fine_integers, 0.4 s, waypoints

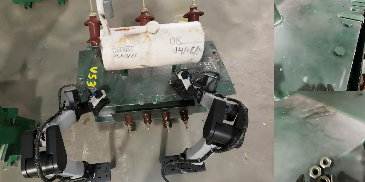R 405 -253 13, 63 65 -44, 67 -73 -13, 32. L 342 120 16, 35 -81 -47, -91 -41 3, 15. Camera 58 -22 803, 38 -2 -92, -10 -100 -1
40461,-25348,1321,-21956,-7512,-12918,3202,34191,11997,1614,19296,-12257,11326,1503

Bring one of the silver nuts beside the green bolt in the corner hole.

40901,-25675,-172,-23205,-7341,-12375,3165,34022,12894,1326,19674,-11837,11204,0
